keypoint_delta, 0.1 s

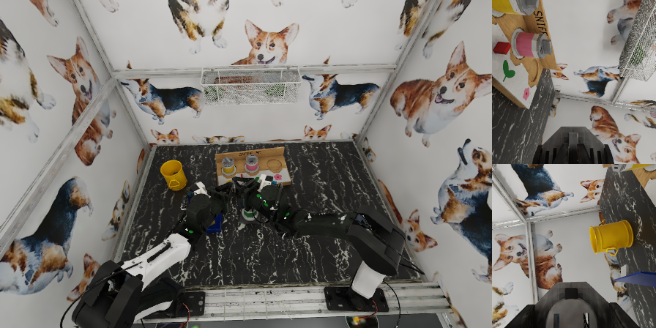R -47 672 460, -71 13 69, 1 98 -18, 54. L -69 671 456, 46 15 88, -1 -99 17, 8. Camera 878, -1 77 64, 100 1 0

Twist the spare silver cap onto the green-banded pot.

R500500500500470505500530495 L500500500500507499500493501
